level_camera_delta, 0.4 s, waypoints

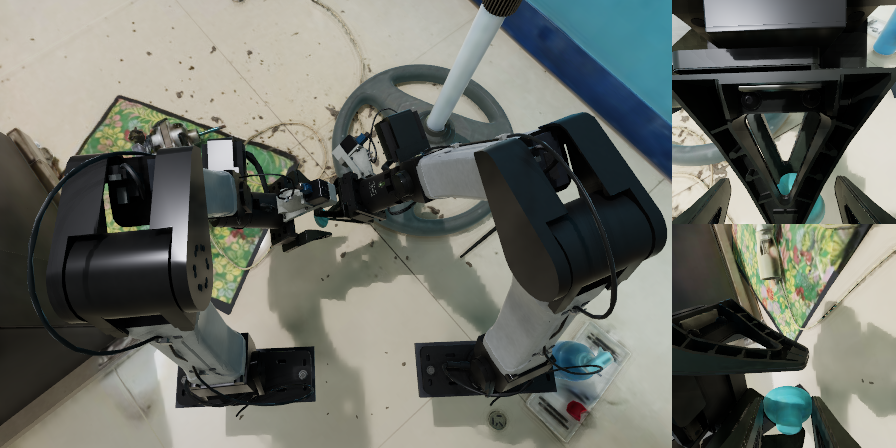R -9 670 211, -80 58 -13, 57 81 8, 35. L -17 676 210, 81 57 13, 15 2 -99, 77. Camera 846, 1 96 27, 100 -1 0

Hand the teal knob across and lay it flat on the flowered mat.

R500500500500500500494 L496509486495498500501
